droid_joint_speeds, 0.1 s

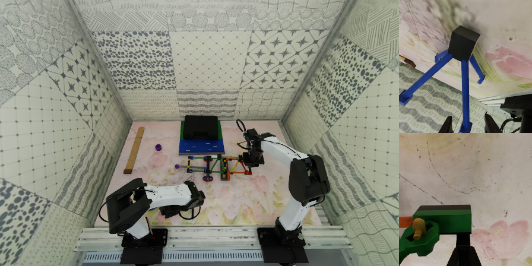R joints 15 103 76 -60 1 18, 326 -222 80, 2 -1 -100, -5 -100 0, 10. L joints -63 92 47 -81 -30 -4, 126 244 83, 19 68 -70, -89 -18 -42, 31. Camera -99 53 877, 64 0 -77, -1 -100 -1

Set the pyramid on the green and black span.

[0.00, 0.00, 0.00, 0.00, 0.00, 0.00, 1.00, 0.10, 0.02, -0.10, 0.14, -0.04, 0.04, 0.65]
